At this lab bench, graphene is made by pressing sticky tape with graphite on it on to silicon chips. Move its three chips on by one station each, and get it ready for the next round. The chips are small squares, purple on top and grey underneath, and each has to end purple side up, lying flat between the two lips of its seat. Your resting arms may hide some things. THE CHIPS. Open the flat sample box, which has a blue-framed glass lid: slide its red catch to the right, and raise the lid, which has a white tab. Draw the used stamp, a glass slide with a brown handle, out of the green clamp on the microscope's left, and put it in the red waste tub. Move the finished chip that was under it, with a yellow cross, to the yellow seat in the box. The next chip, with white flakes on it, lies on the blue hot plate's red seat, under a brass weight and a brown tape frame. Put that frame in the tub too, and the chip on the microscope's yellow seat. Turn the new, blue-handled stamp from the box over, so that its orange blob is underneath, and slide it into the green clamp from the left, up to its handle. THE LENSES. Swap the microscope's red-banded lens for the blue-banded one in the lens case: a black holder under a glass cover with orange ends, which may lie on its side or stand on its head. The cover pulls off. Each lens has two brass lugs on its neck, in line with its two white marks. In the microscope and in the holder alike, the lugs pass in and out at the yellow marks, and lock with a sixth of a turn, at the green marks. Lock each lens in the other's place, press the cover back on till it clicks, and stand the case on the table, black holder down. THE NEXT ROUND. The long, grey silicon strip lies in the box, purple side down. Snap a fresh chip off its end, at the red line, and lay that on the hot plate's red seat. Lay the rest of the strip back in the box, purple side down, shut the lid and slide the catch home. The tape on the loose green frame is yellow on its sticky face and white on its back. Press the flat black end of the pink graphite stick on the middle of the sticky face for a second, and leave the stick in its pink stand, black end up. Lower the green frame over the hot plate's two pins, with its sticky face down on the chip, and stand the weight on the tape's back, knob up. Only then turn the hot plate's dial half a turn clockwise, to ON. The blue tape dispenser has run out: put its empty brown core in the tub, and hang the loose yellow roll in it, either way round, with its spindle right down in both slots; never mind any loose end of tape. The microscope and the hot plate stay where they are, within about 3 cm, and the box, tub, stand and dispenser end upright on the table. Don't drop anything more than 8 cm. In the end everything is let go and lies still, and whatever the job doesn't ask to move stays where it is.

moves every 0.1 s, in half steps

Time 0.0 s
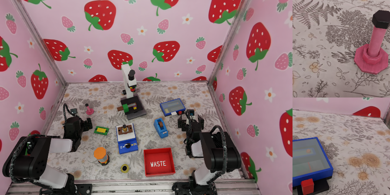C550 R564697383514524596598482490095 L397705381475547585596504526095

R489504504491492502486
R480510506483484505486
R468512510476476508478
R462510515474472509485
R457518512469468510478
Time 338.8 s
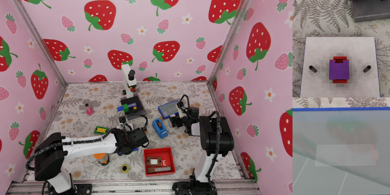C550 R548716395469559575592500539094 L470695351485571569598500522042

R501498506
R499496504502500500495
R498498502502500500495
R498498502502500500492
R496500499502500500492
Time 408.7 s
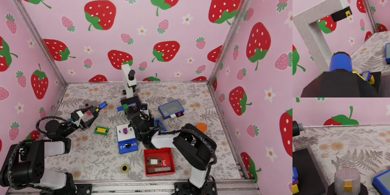C550 R499686383509526596600496492026 L430668370576491564562539432056

R575530468458500504490
R567526470463500503490
R573524467461500503490
R575528461456498504490
R568526464463500501490
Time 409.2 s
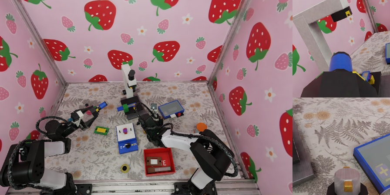C550 R511691378507548587600496494026 L430668370576491564562539432056

R573526461461500503490
R573530457459498502490
R566526462463500501490
R569522458463498503490
R570526454459496502490
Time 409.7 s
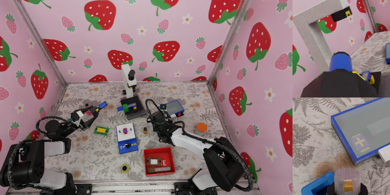C550 R523696373505567574600497495026 L430668370576491564562539432056

R565520459465498501490
R566522456461496501490
R567526450457492502490
R561520457463494501490
R562514453463492501490
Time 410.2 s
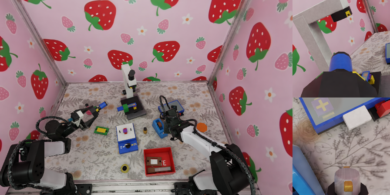C550 R536702367505583556600498495026 L430668370576491564562539432056

R560514450461490503490
R553508459467492502490
R557504460465492503490
R557502460464490505490
R549500467469492504490
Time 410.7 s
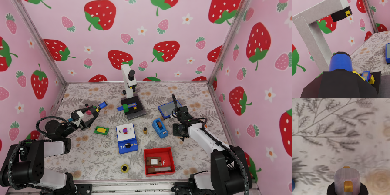C550 R548706360502593537600499496026 L430668370576491564562539432056

R552514461465490503490
R545520458463488503490
R539516465469490502490
R525518474481492503490
R509520483491492502490
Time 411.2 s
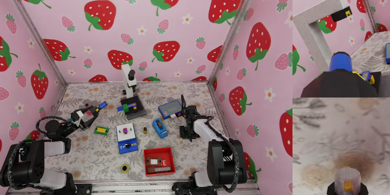C550 R556711356501598520600499500026 L430668370576491564562539432056

R504524489496494501490
R504528489
R506524491
R505516495
R505512497
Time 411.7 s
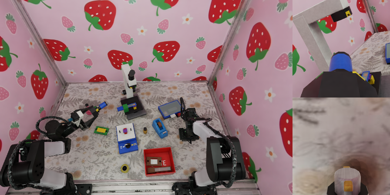C550 R556716355500598519600500502026 L430668370576491564562539432056

R505514495
R505516493
R506514491
R505508493
R505502493
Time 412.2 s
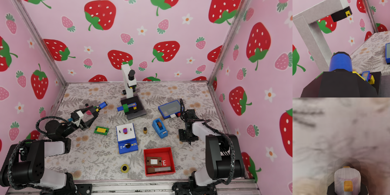C550 R556719355500598519600500502026 L430668370576491564562539432056

R505500493
R506500491
R506500489
R507500487
R507500487
R507500487
R506500489
R506500489
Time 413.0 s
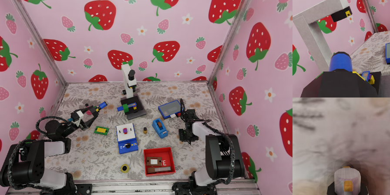C550 R556719355500598520600500502026 L430668370576491564562539432056

R504500489
R504500489
R504500489
R504498489
R504500489
R504500489
R504500489
R504498489
R504498489
R502500488
R502498488
R502500488
R502500488
R502500488
R502498488
R502500488
R502500488
R502500488
R502498488
R502500488
R502500490
R502498492496502499519 L523496496485504491490
R502498490496502499519 L546490493473506483490
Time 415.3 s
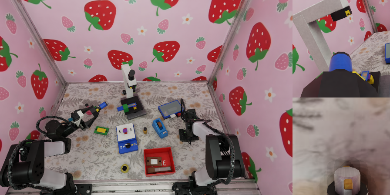C550 R556719355500598519600500502035 L432668370577492564562536430056

R503498493498502500517 L561484489462506476490
R503498494 L563480490457504471490
R503482496 L556486494451500470490
R502466498 L553490500447498469490
R502436498 L553488502447498469490
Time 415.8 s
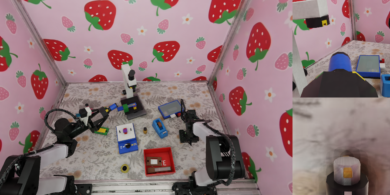C550 R556718353500599517600500502043 L446665366580495560560509420056

R501412504 L553482502449498468490
R495396515504500501500 L553478502449498468490
R489396516 L553476502451498468490
R491428506 L534476504466496475490
R484456507504486499500 L534474502466496475490
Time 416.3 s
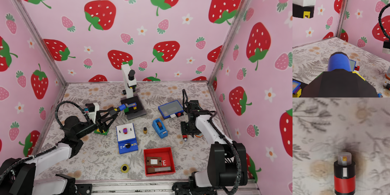C550 R556702358499598521600500502043 L457664364581501559557476422056

R480476510513474498500 L541470500464496473490
R470482527523464496500 L556462494461500470490
R463484544533458496500 L560456493461502468490
R457488555537456497500 L556456494460500466490
R453486564539454497500 L556460496458498465490
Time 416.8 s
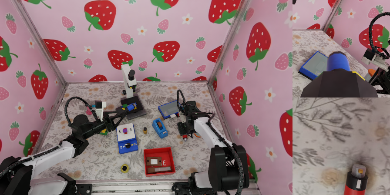C550 R551702361496595530597497523043 L469661362582503557550448430056

R452480568544454496500 L558464497456498465490
R448476569545454496500 L559468499455500467490
R447474565546456495500 L538476505468498476490
R445468565546456495500 L517480507481496484490
R443464562548456495505 L502482509492496490490
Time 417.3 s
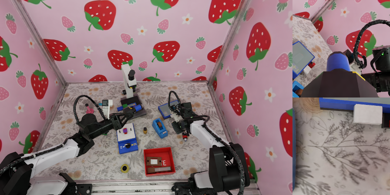C550 R543702369489588546588486546045 L477659360583505556542428444056

R442460560550456495505 L502480509498498491490
R438458555550458493500 L503476505502500492490
R437452553550458493500 L503474505503500493490
R437444551552458494500 L503474505505500495490
R438442547552460494500 L503474505505500495490
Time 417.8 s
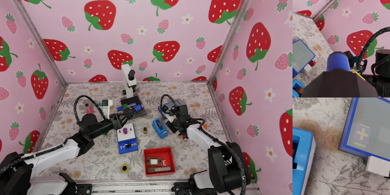C550 R534700376480577561572470562048 L477660361583506556542426447056

R437440541554460494500 L503474505507500495490
R434436538554460494500 L503472505507500495490
R434432534556462494500 L503472505507500495490
R435426532556462494500 L503472505507500495490
R436426524558464495500 L503472505507500493490
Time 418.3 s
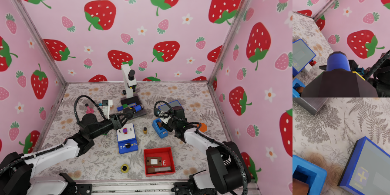C550 R525696379469563571554450568048 L477660361582506556542426447056

R435422520558464495500 L503472505507500493490
R436420514560466493505 L504474503507500495490
R437414512560466495505 L504476503507500495490
R438410506562468496500 L504476503505500495490
R441408501562468496500 L504478503505500495490
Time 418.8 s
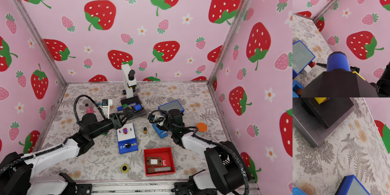C550 R515690379457545578536429561053 L477659361582506556542427446056

R442406495564470496500 L504478503505500495490
R443404489564472496500 L504480503505500495490
R446402484565474498500 L504480503505500495490
R447400480565474498500 L504480501505500495490
R452398475565476498500 L504480501505500495490
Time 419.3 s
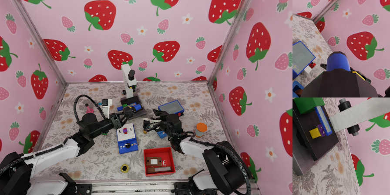C550 R506682376445526580521412543053 L477659361582506557542427447056

R455396471567476499500 L504480501505502495490
R458396463567478501500 L504480501505502495490
R463396458569480501500 L504480501505502495490
R466398453565482502500 L504480501505502495490
R474402456560486503500 L504480501505502495490
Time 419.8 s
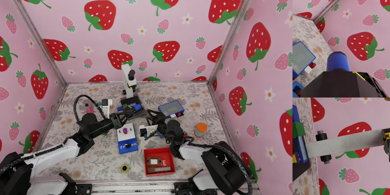C550 R500674370436507576512402519053 L477659361582506557542427447056

R479410459554488506500 L504480501505502495490
R487424473541492508500 L504480501505502495490
R491434474535494509500 L504480501505502495490
R490440476531496508500 L504480501505500495490
R491446474529494508500 L502484500505500497490
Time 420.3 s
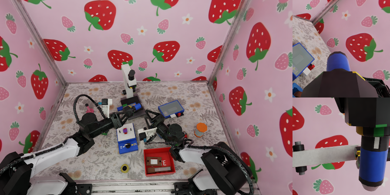C550 R497666365432492573510401498053 L477658362582504557541426446056

R492448476527496507500 L502488500
R494450477527496507500 L502492498
R492452476525496507500 L502492498
R494452477525496507500 L502494498
R496456481521496508500 L502494498
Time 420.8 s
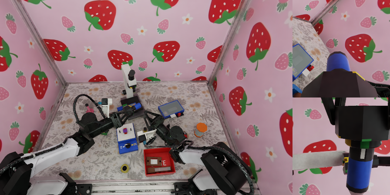C550 R496663363430485570510401489053 L478657362582504557541427446056

R497462485517496509500 L502494498
R496466487513498509500 L502494498
R496470489511498508500 L502494498
R496472489509498508500 L502494498
R498474491509498508500 L502494498
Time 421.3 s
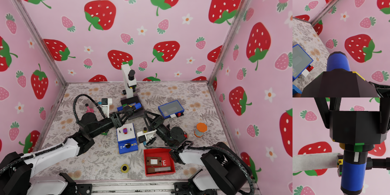C550 R496662362430483569510402486053 L478657362582504557541427446056

R498474491509498508500 L500496498
R498474491507498507500
R498474491507498507500
R498476491507498507500
R498476491507498507500
R498476491507498507500
R498474491507498507500
R498474491507498507500
R499476494507498505500
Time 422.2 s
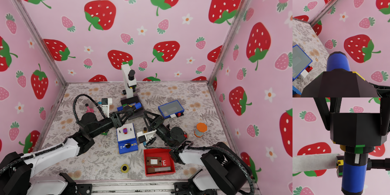C550 R496661362430482569511402486053 L478657362582503557541427445056

R499476494507498505500
R499476494507498507500
R499476494507500507500
R501476494507500507500
R499478494507498505500
R499478494505498505500
R499478494505498505500
R501480496505500505500
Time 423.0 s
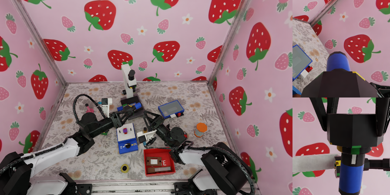C550 R496661361430481569511402485053 L478657362582503557541427445056

R501482496505500505500
R501482496505500505500
R499482496505500505500
R499482496505500505500
R499482496505498505500
R499482496505498505500
R499482496505498505500
R485478513503500507500
R472476527501500506500
R472474527501500506500
R470468529502500509500
R474474528500500508500
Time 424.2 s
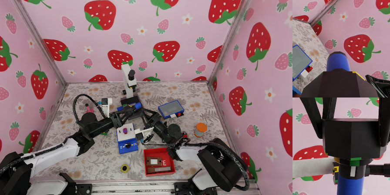C550 R492659365429481568512402485053 L478657362582503557541427445056

R472478529498500508500
R477476526498500508500
R479476523498502508500
R482480521499502506500
R482484519499502506500
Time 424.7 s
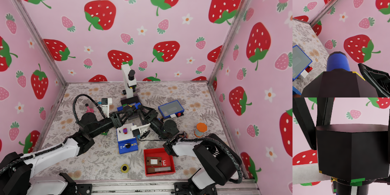C550 R488658368428481567513402485053 L478657361582503557541427445056

R484486519499502506500
R484484519499502506500
R484482519499502506500
R489480516499502506500
R491484513499502506500
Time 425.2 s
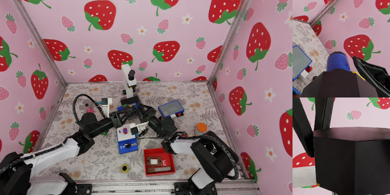C550 R486657370428481567512402485053 L478657361582503557541427445056

R494486509499502506500
R494486509499502506500
R494486509499502506500
R494486509499502506500
R495486507499502506500
R495486507499502506500
R497488507499502506500
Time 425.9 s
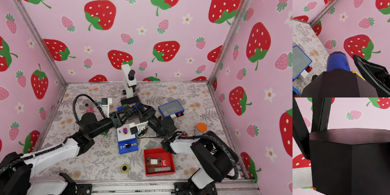C550 R486657370428481567513402485053 L478657361582503557541427445056

R498490508
R498490508
R499490506
R499490506
R499490506
R499490506
R499490506
R499490506
R499492506
R497494504
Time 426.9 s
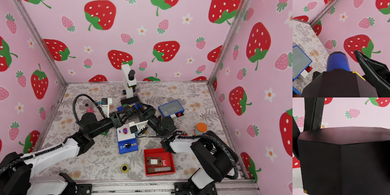C550 R486656371429480568515402486053 L478657361582503557541427445056

hold
hold
hold
hold
R500500500502500500460
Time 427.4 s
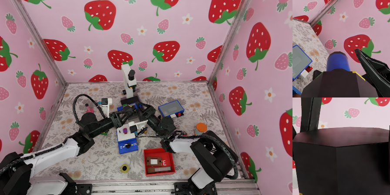C550 R486656371429479568515402486043 L478657361582503557541427445056

R500500500502500500460
R500500500502500500467
R500498500502500500475
R502498500502500500475
R502498498502500500475
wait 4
L502498500482500486490
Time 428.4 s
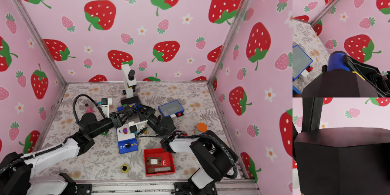C550 R485656371429480568515402486026 L478657362582503557541426446056

L502498500463500472490
L500498500444500461490
L502498500435500455490
L502500500430500452490
L500500500428500450490
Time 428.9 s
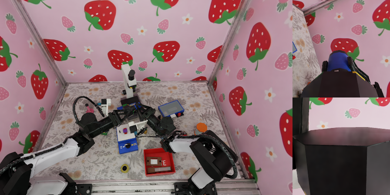C550 R485656371429480568515402486026 L478656361582502557522407472056

L500502502426500449490
L500504502424500451490
L500506502424500451490
L502508500422500450490
L502508500442500464490
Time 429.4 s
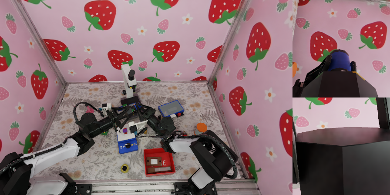C550 R486656371429479568515402486026 L478655361583501556493401512056

L500508502461500478490
L499510504478498490490
L500510502485498495490
L502510502488500498490
L499510504490498500490
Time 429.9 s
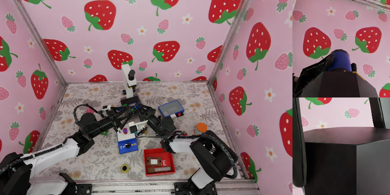C550 R486656371430479568515402485026 L478655361583501556486403521056

L499512504492498500490
L502512502492500500490
L499512504492498500490
L499512504492498500490
L501512504492498500490
L499512504492498500490
L499512504492498500490
L499512504492498500490
L499512504492498500490
L499512504494498501490
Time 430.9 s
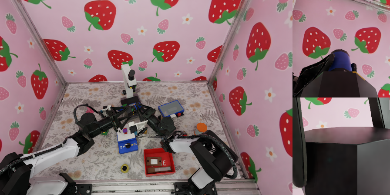C550 R486656371430479568515402485026 L478655361583501556486404522056

L499512504493498503490
L499512504493498503490
L499512504495498503490
L499512504495498503490
L499512504
L499512504495498503490
L499512504495498503490
L499510504
L499510504
L499510504
L499510504
L499510504
L499510504
L499510504
L499510504
L499510504
L499508504
R507496507500504502490 L500508502
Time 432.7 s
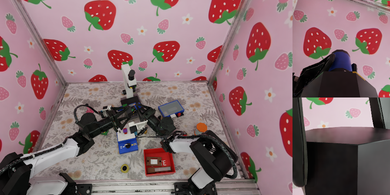C550 R486656371429480568514402486026 L478656361582502557486404523056

R515496515500510502490 L500506502
R519494518500512502490 L500506502
R523494521499514504490 L500504502
R530494522502506502490
R536494523502500502490
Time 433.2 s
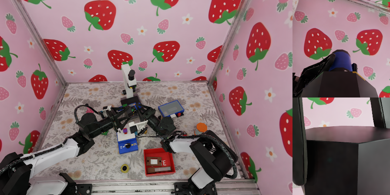C550 R487657372430481568514402486026 L478656361582502557486404524056

R538494524
R528494515
R511498504 L505492497
R511502506 L505488497503504496490
R518504512 L505488497503504496490
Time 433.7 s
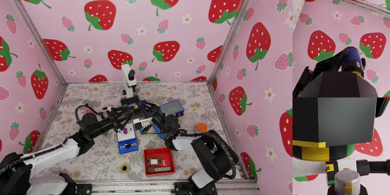C550 R492655375430478568515402484026 L478658361581505558488404526056

R516504511 L502488498505504497490
R511506506 L504488499505504497490
R506506503 L502488498505504497490
R504506503 L502488498505502497490
R504506503 L502488498505502497490
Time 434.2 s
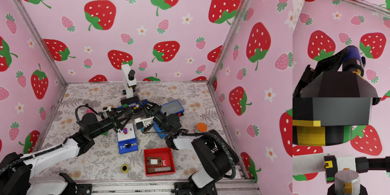C550 R493655376430478568515402484026 L478658361581505558488404526056

R503506505 L502488498505502497490
R503506505 L502488498505504497490
R503506505 L504488499505504497490
R503506505 L502488498505504497490
R503506505 L502488498505502497490
R503506505 L502488498
R504506503 L502488498505502497490
R502506502 L502488498505502497490
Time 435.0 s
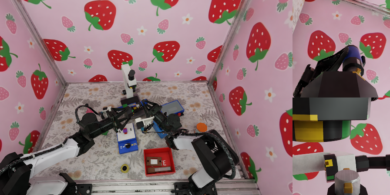C550 R493655376430478568516402485026 L478658361581505558488404526056

R502506502 L502488498505502497490
R502506502 L502488498
R502506502 L502488498
R500506502 L502492498
R500506500 L502494498
R500506500 L502496498
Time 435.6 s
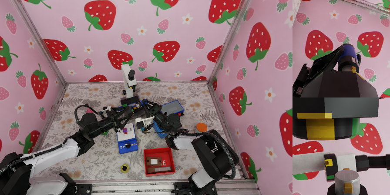C550 R494655376430478568516402485026 L478657361582503558486404525056

R500506500
R500506502
R500506502
R500506502
R500506500
R500506502
R500506500
R500506500
R500506502
R500506500
R500506502
R511508498 L474500517500492500490
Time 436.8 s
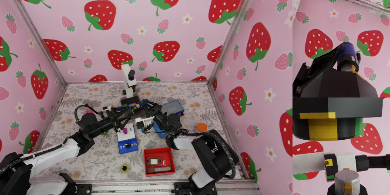C550 R494655376430478568516402485026 L478657361582503557486404524056

R522510494 L449500535500484500490
R531512490 L426500547500476500490
R535504476 L418500547500474500490
R535494464 L419500541500474500490
R534490460506496501490 L422502534500476500490
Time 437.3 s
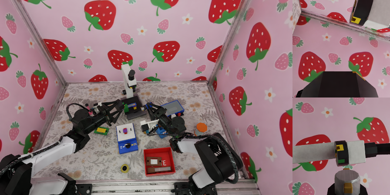C550 R500660374431482570514402488026 L464656372572502570482404521056

R522488468502498509490 L423506532498476500490
R512486480499502518490 L420508534498476502490
R507488487496504522490 L422510534498476502490
R507486493493508527490 L422510534498476502490
R506490499488512530490 L422510536498476502490
